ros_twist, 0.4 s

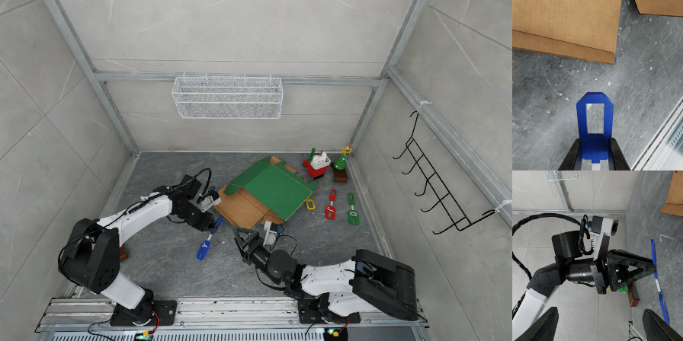R 189 3 184, 68 73 0, 0 0 -100, 74. L 258 99 95, -4 -54 -84, -54 -70 48, 25. Camera -124 -42 876, 65 -2 -76, -1 -100 2

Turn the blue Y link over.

right_twist: {linear: {x: 0.000, y: 0.000, z: 0.000}, angular: {x: 0.00, y: 0.00, z: 0.00}}
right_gripper: {position: 0.074}
left_twist: {linear: {x: 0.031, y: 0.007, z: 0.041}, angular: {x: -0.55, y: 0.18, z: 0.37}}
left_gripper: {position: 0.000}
